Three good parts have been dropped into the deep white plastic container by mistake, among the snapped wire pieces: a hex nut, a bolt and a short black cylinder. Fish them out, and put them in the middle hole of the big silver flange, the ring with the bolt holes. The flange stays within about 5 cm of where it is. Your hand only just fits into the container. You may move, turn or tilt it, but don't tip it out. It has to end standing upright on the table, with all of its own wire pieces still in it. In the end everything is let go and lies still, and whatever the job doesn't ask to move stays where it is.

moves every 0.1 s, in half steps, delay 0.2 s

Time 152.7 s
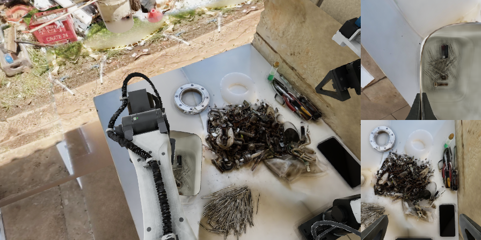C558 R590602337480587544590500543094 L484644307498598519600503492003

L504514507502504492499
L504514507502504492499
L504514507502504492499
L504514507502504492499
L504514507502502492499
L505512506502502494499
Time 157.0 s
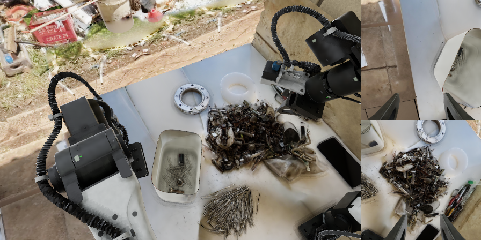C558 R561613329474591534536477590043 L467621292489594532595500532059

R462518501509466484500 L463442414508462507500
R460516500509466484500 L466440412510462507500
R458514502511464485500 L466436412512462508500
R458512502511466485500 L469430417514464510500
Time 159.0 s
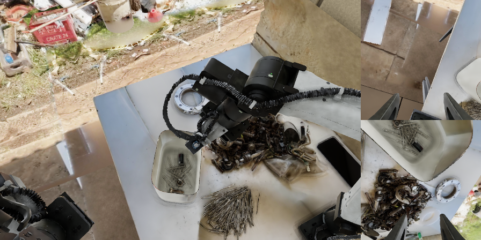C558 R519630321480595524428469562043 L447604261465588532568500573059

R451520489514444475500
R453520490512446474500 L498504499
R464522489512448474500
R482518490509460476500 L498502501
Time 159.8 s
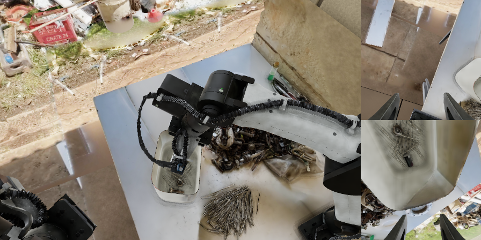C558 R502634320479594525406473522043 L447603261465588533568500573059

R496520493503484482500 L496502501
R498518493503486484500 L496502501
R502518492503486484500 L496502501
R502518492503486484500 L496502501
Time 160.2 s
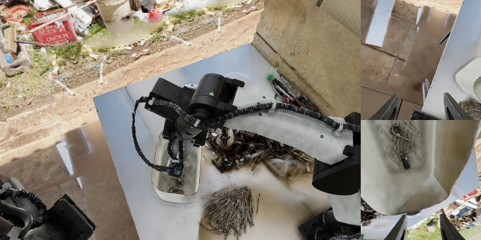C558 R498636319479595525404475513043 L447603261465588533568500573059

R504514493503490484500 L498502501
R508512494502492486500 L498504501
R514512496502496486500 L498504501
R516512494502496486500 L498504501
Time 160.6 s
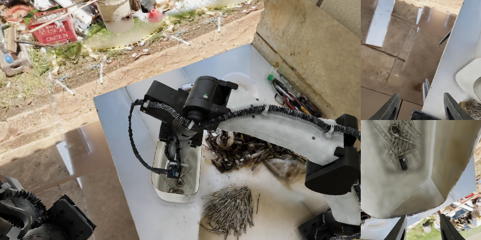C558 R496637319479595525403476509043 L447602261464587533568500573060

R516510496502498486500 L498504501
R516512494502498488500 L498504501
R516510494502498488500 L498504501
R516512494500498487500 L498504501
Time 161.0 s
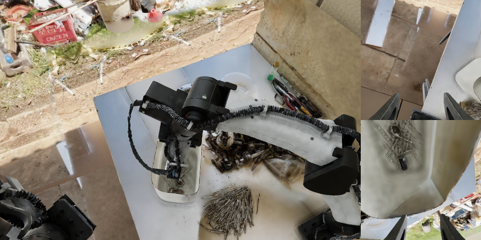C558 R496637319479595525403477508043 L447602261464587533568500573059

R516512494500498487500
R516512494500498487500
R516512494500498487500
R516512494500498487500
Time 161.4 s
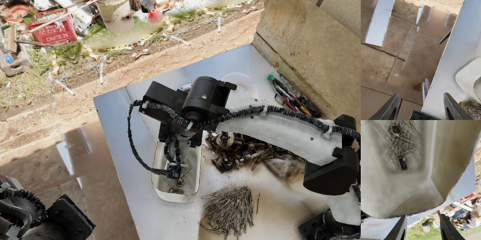C558 R496637319480595525403477508043 L447603261465588533568500573060

R514510496501498490500
R507506498502498492500
R504502499
hold
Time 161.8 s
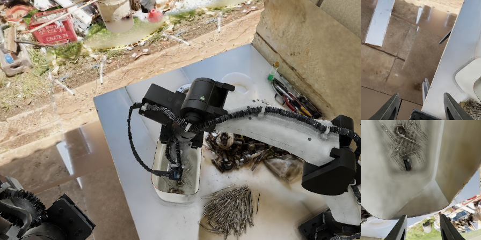C558 R498638318483595525402481508043 L447603261465588533568500573059

hold
hold
R504530499498502491500
R506560500498506485500
R507564498496506484500
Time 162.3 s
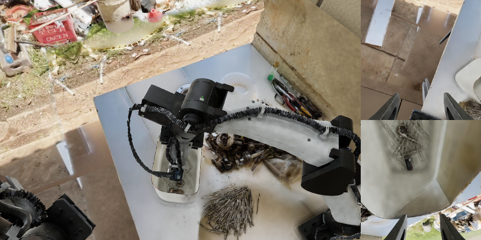C558 R498638318484595525402482507043 L447603261465588533568500573060

R509582498496506480500
R507588498493508481500
R504574499494508486500
R505578497494508486500
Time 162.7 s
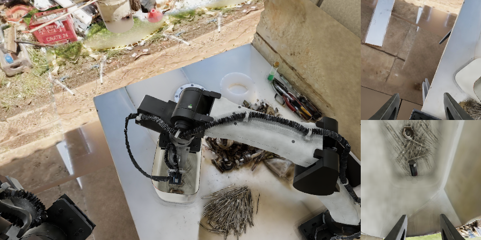C558 R499646318492597524401490508043 L447603261465588533568500573060

R502578499494508486500
R503578497495506488500
R502576499496504493500
R502564499497504495500
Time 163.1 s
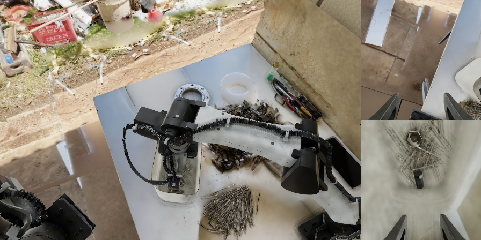C558 R500658318501598521400499509043 L447603261465588533568500573060

R500556500
R498548499500502500500
R502548499
R501542498498502499500
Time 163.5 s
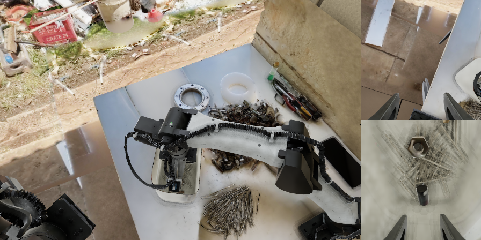C558 R501666317506598519401504509043 L447603261465588533568500573060

R500540500
R500532500499502498500
R502534499
R505536497
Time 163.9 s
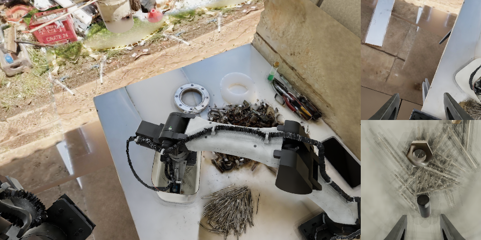C558 R501671317506598519401505509043 L447603261465588533568500573060

R505532497
R505528497
R502520499
R500514500
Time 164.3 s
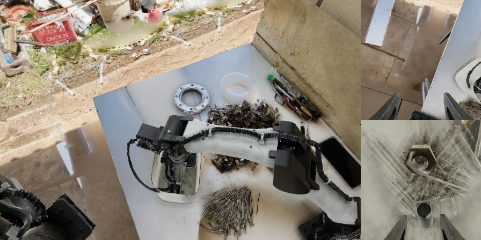C558 R502674317508598519401506509043 L447603261465588533568500573060

R498508499
R496502501501502502500
R496502501
R496502501
R496502501
R498502501
R498504501
R498502501
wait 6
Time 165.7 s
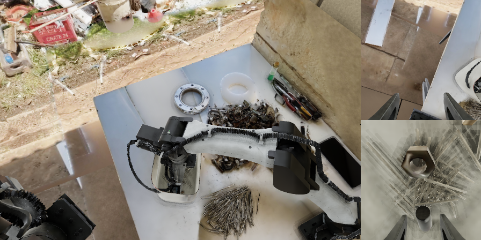C558 R501675317507598519401506509043 L447603261465588533568500573060

hold
R502502499
hold
hold
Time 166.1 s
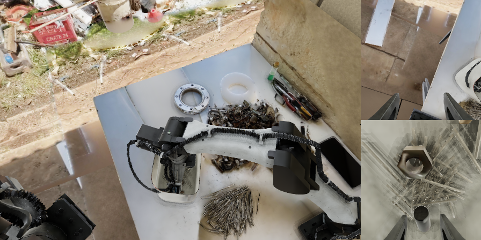C558 R501675317507598519401505509043 L447603261465588533568500573060

hold
R502500499498500499460
R502500501498500499460
R502500501498500499478
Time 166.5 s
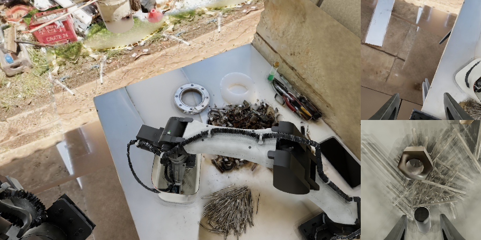C558 R501675317507598519401505510033 L447603261465588533568500573060

R502500499498500499484
R502500499498500499484
R502500499498500499484
R500470500499502502490
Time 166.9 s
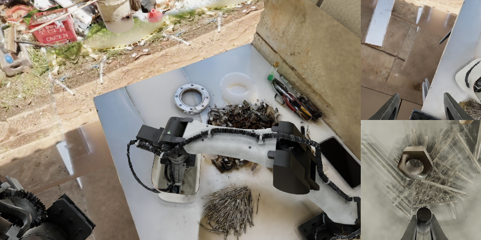C558 R501675317507598519401505510017 L447603261465588533568500573060

R500440500501502504490
R498410501502502509490
R498384501503504511490
R499354502506502521490
R502328501508500528490
R507352498508500523490
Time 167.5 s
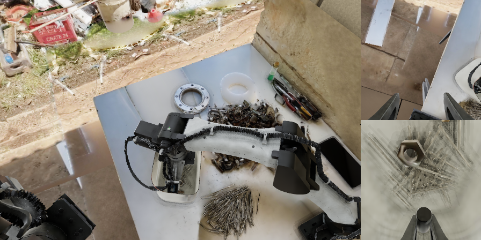C558 R500669317505598520401503511017 L447603261465588533568500573060

R504340501510498528490
R504338501512498531490
R504326501513496533490
R506354500512496529490
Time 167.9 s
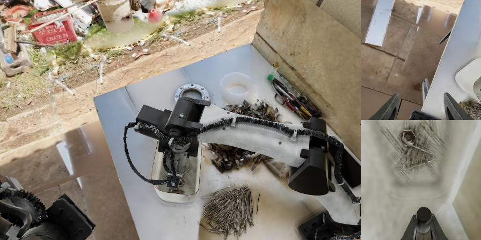C558 R499652318494597524401492511017 L447603261465588533568500573060

R506344500514496531490
R513402498507496517490
R509442498504496507490
R513476498502496501490
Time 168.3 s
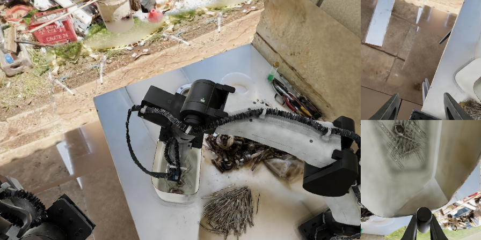C558 R498635318482594528403479510017 L447603261465588533568500573060

R511484499501496498490
R506490500
R508496500501496496490
R506500500
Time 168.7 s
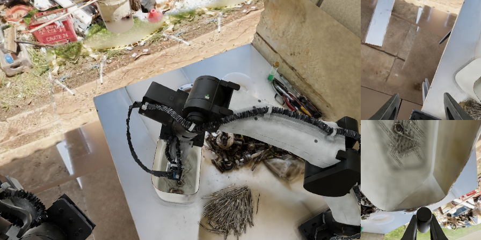C558 R498634318482594528403479510017 L447603261465588533568500573060

R506506500499496496490
R506510500500496494490
R504508501500496494490
R504506501499496496490
R504506501499496496490
R504504501
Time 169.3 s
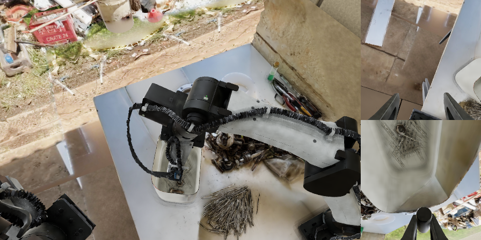C558 R499635318484595527403480510017 L447603261465588533568500573060

R504504501
R504504501
R504504501
R502504501
R504504501
R502502501
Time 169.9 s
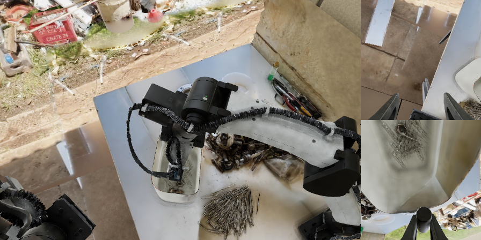C558 R499635318484595527402481510017 L447603261465588533568500573060

hold
hold
hold
hold
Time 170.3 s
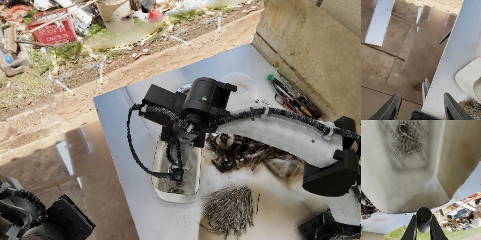C558 R499636318485595527402482509017 L447603261465588533568500573060

R499496502
R499494502
R499494502
R503470532504510514490
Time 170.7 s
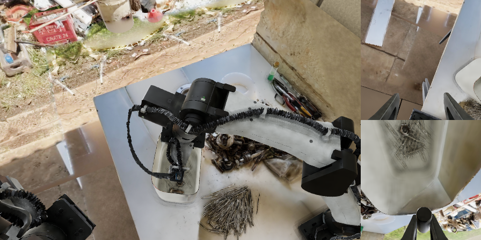C558 R499636318486595527402483509017 L447603261465588533568500573060

R506448562507518525490
R507448588507526531490
R508450603506532535490
R505452600505532537490
R502460590505532537490
R497466585505532539490
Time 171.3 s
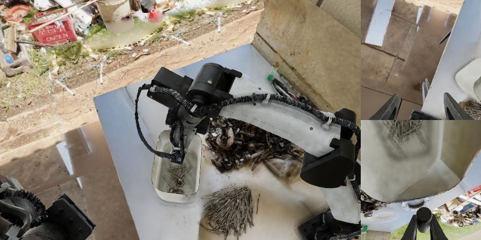C558 R502636330484594530404478519017 L447603261465588533568500573060

R496472580505532539490
R496478582503532539490
R493482584503532539490
R493488586502532536490
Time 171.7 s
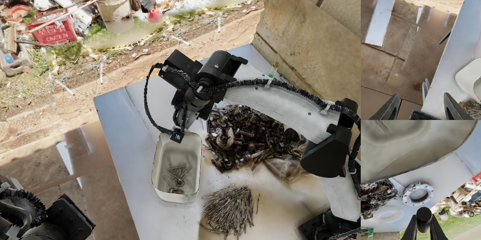C558 R505638344483592534410471533017 L447603261465588533568500573060

R489492564501524530490
R488512561498522527490
R487532565496522526490
R488548574496526526490
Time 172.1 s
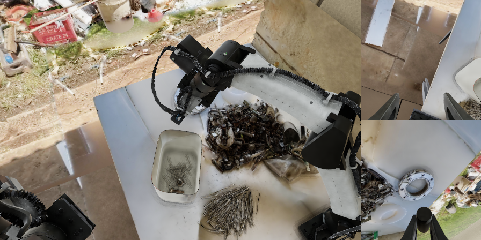C558 R508638355479590538419462545017 L447603261465588533568500573060

R491540564495522524490
R490542566497522522490
R488540567497522524490
R487544576498526527490
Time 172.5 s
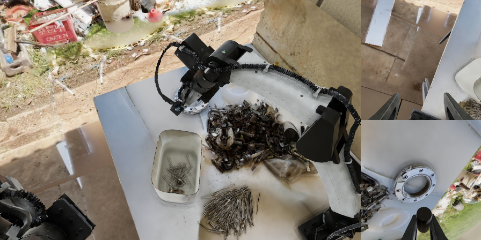C558 R510645364479590539426460554017 L447603261465588533568500573060

R487530565499522525490
R487526569501522525490
R482520572502522528490
R481526578502524528490
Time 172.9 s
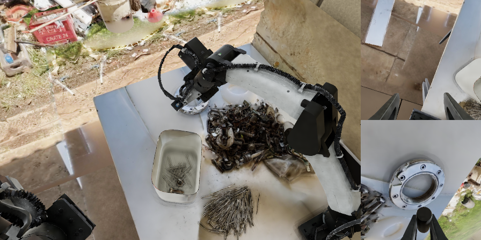C558 R513655372482591537433461563017 L447603261465588533568500573060

R478544560501518519490
R476552539498510512490
R471546518500502508490
R473524515502502509490
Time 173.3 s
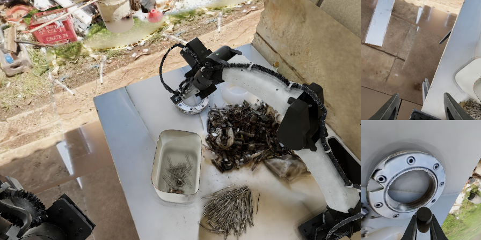C558 R513663380482591538440459569017 L447603261465588533568500573060

R472512517503502511490
R469506518505502512490
R475510513503502511490
R478508510503502509490
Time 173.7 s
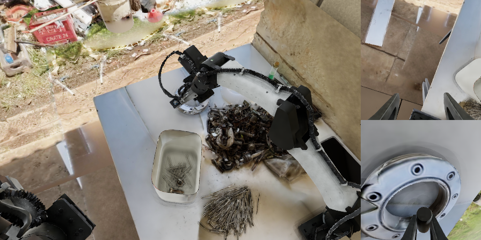C558 R512671381484592536440462570017 L447603261465588533568500573060

R478506510503502509490
R476506511503502509490
R476510511503502509490
R476512511503502509490
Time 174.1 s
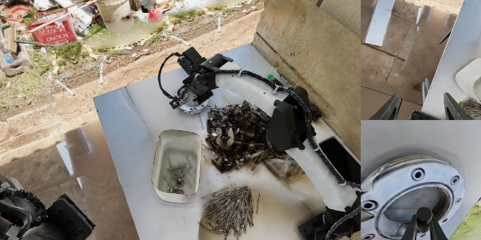C558 R512673381484592535440463571017 L447603261465588533568500573060

R478510510502502509490
R476504510503502511490
R478496510503502511490
R482496505503502509490
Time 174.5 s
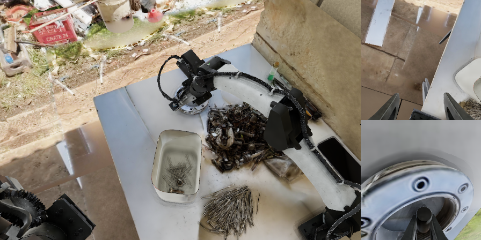C558 R512676382485592535440463571017 L447603261465588533568500573060

R482496505503502509490
R482496505503502509490
R482496505502502509490
R482496505502502509490
R482496505502502509490
R484496506502502509490
R484496506502502509490
R484496506502502509490
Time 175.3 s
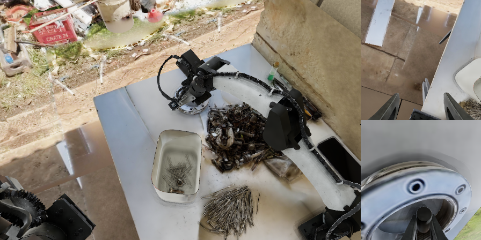C558 R511676382484592535440463571017 L447603261465588533568500573060

R484496506502502509490
R484496506502502509490
R484496506502502509490
R484496504502500509490
R486496504502500507490
R489496501
R492498500
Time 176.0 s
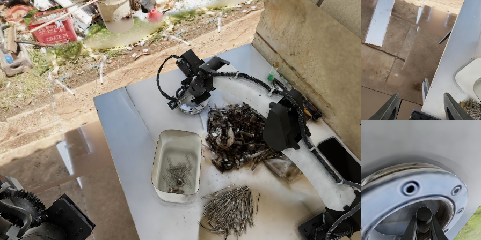C558 R510676383483592536441461571017 L447603261465588533568500573060

R494498498
R494498498
R496498501
R496500499
R496498499
R496498499
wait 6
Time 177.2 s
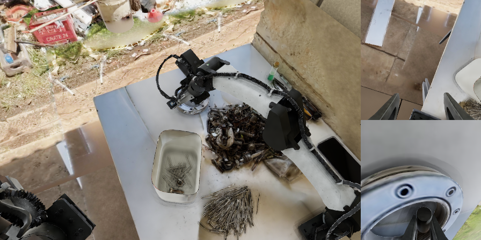C558 R509676383482591537442460571017 L447603261465588533568500573060

hold
hold
hold
hold
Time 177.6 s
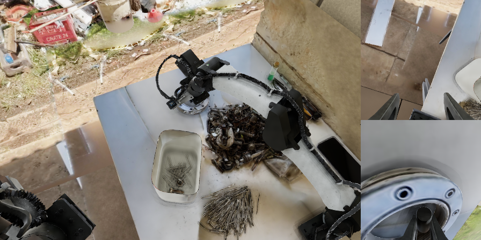C558 R509676383481591536442460571017 L447603261465588533568500573060

hold
R502498501500500500514
R502498499500500500510
R502498499500500500508
R506500495
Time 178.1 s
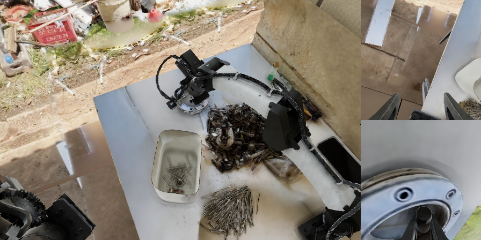C558 R509676383481591537442459571022 L447603261465588533568500573060

R506500495
R506500495
R510462488499502502500
R516426482500506506500
R518398474498518514500
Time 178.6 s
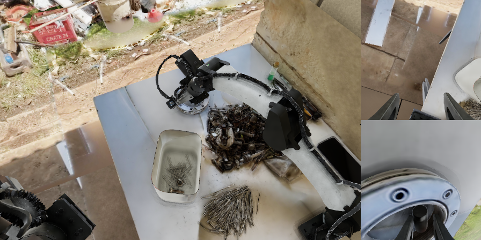C558 R508676384480591537442458570026 L447603261465588533568500573060

R512372474501530525500
R502366465497540530500
R493378454493546529500
R484398443487548529500
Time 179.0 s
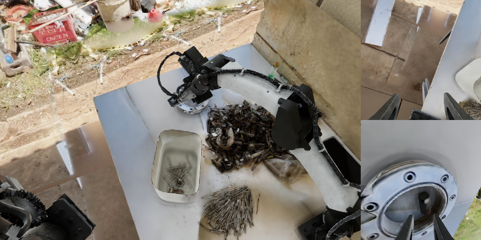C558 R511666379479591537453458578026 L447603261465588533568500573060

R490420430480548525500
R495422425478550523500
R501416427480552523500
R503412428480554523500
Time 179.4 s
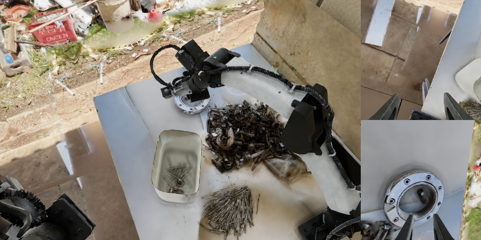C558 R507658372476590537474458587026 L447603261465588533568500573060

R503412428480554523500
R505414428480554523500
R505416428480554523500
R504412430480554525500
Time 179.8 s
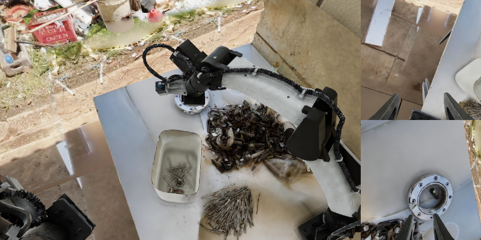C558 R504650361475591534500465594026 L447603261465588533568500573060

R504410430480554525500
R503414428480554525500
R501416427482554526500
R501418429484556524500
